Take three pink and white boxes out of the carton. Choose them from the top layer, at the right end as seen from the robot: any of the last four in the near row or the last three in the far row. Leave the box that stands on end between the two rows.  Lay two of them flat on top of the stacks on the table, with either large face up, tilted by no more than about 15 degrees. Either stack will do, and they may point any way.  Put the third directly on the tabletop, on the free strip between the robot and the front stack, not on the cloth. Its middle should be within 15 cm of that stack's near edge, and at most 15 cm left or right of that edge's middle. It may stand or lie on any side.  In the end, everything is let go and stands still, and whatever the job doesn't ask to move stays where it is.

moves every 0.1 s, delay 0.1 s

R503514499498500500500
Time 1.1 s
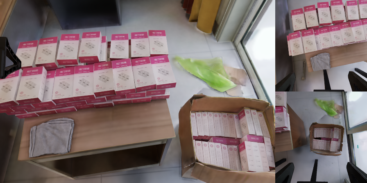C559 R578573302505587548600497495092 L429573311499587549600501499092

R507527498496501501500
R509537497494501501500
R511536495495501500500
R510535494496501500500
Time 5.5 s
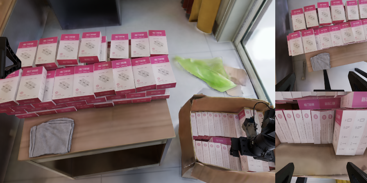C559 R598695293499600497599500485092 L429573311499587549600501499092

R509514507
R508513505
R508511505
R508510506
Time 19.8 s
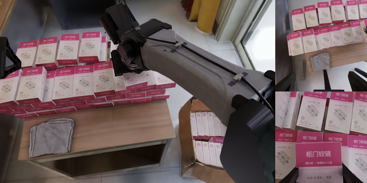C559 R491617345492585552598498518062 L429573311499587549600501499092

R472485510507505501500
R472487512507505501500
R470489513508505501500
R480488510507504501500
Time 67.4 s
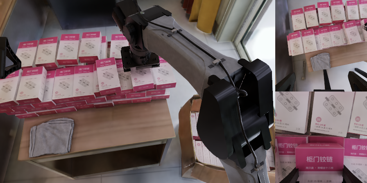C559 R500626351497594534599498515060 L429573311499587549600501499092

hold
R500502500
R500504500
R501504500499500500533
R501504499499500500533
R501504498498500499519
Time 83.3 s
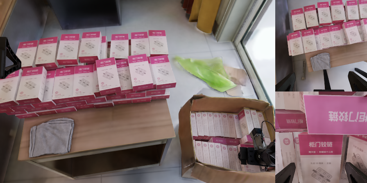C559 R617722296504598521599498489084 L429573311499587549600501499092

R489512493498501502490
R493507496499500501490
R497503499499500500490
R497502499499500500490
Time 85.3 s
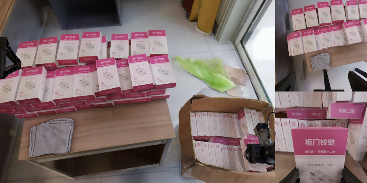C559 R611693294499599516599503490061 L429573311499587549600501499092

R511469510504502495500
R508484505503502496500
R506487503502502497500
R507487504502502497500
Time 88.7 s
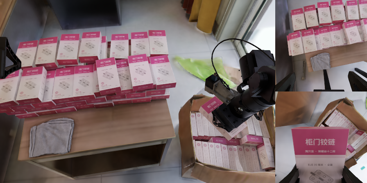C559 R558636309490599513579500561061 L429573311499587549600501499092

R468481511503486502500
R468484510503487502500
R463486507502485502500
R454484507501483502500
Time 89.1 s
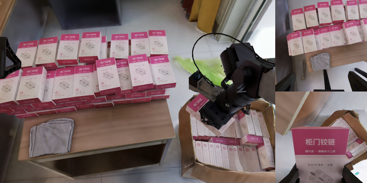C559 R549633310488598513571499570061 L429573311499587549600501499092

R466487507501487502500
R466492506500487502500
R463497503499486501500
R453498502499482501500
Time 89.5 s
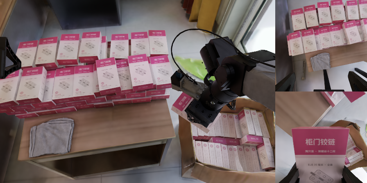C559 R538629311486598514561497579061 L429573311499587549600501499092

R465500503498487501500
R466502502498487501500
R463503501498486501500
R453503499498482501500
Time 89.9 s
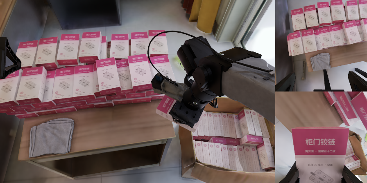C559 R525629310484598512547497588061 L429573311499587549600501499092

R464502500498486501500
R464503500498487501500
R461503499498486500500
R452504498498482500500
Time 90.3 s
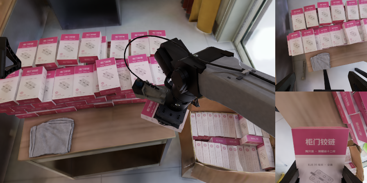C559 R513629309482598510535497594061 L429573311499587549600501499092

R464505499497486500500
R465505499498486500500
R462505499498485501500
R452505497498482501500
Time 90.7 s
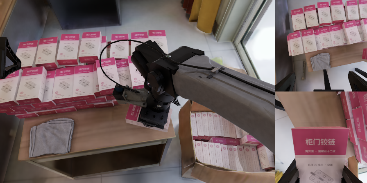C559 R502629309482598507521497598061 L429573311499587549600501499092

R463505497497486501500
R463506497497486501500
R460506497497485500500
R451506496498482501500
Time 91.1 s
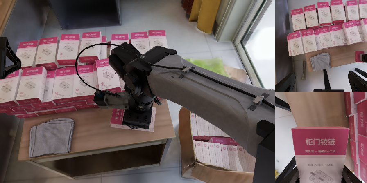C559 R493629308481598505510497599061 L429573311499587549600501499092

R462507495498485501500
R465514496497486501500
R466520497497487500500
R463524496497486500500
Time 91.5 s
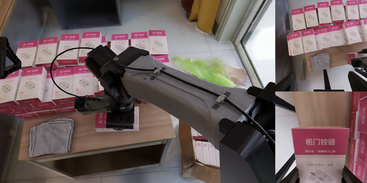C559 R481631308480598503497497600061 L429573311499587549600501499092

R472528493497489500500
R480527496497493501500
R486525499498496501500
R491523498497497500500
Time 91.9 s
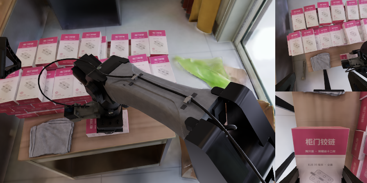C559 R474637308479598502490496599061 L429573311499587549600501499092

R494524495496497499500
R496525493495497498500
R498526492495497498500
R499528492495497498500
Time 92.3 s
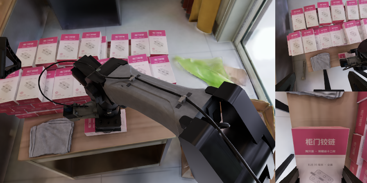C559 R474639308479598503490495599061 L429573311499587549600501499092

R499528491495497498500
R499527491495497498500
R499526491495497498500
R499523492495497498500
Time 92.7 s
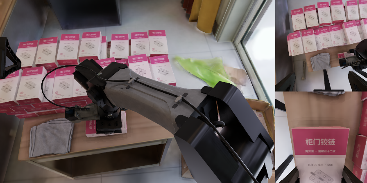C559 R474642308479598503490495599061 L429573311499587549600501499092

R499520492495497498500
R498519492495497498500
R498518492495497498500
R498518492495497498500
R498517492495497498500
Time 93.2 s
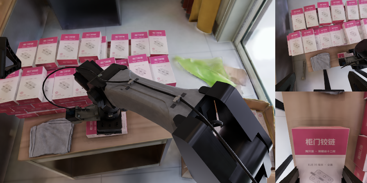C559 R474644308480598501490497599061 L429573311499587549600501499092

R498513493496497499500
R498506496498498500500
R498500498
hold
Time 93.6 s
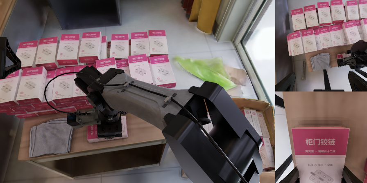C559 R473647306480598498488499599061 L429573311499587549600501499092

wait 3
R500501501
R500502501
R500502501500500500532
R500502501500500500532
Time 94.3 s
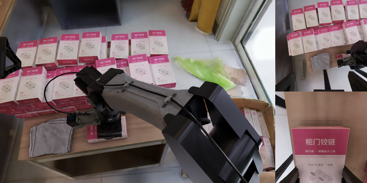C559 R473647306480598498487500599074 L429573311499587549600501499092

R500502501500500500518
R500502501
R500502502
R500502501
R501491501500501501500
R502479502500501503500
R502465502499501506500
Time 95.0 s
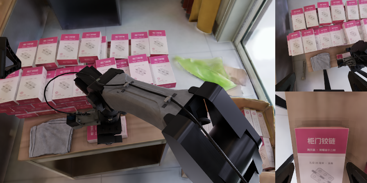C559 R473647306480598497487500599091 L429573311499587549600501499092

R502451503500501509500
R506432505502500512500
R514419508503501514500
R528419507504501512500
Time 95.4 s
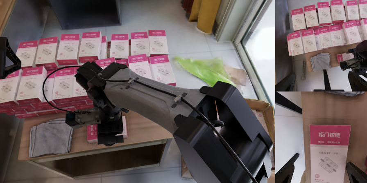C559 R477633304475596493487504599091 L429573311499587549600501499092

R538426504504501509500
R541439500504500506500
R541449497503500504500
R528468497
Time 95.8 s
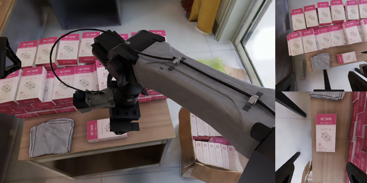C559 R488615304469595496487500599091 L429573311499587549600501499092

R517482498
R509491497
R509493497
R509493497
